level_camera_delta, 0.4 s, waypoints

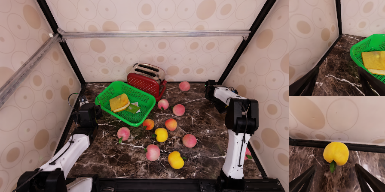R 538 724 517, 78 63 5, 8 -1 -100, 90. L -329 623 412, -49 42 77, 87 14 48, 91. Camera 800, 0 77 64, 100 0 0

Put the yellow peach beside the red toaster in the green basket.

R551539501499501500501 L500500500500500500500
